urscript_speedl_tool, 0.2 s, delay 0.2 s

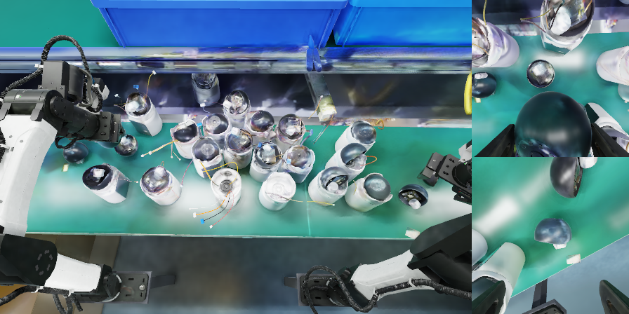R 525 666 204, 4 100 5, 81 0 -59, 93. L -335 617 335, 2 95 32, 100 -1 -6, 72. Camera 825, 0 92 39, 100 0 0

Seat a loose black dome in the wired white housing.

speedl(in_tool([0.000, 0.000, 0.000, 0.00, 0.00, 0.00]), a=5) # right
rq_move(0) # right
speedl(in_tool([-0.002, 0.140, -0.010, -0.15, 0.02, 0.32]), a=5) # left
rq_move(71) # left
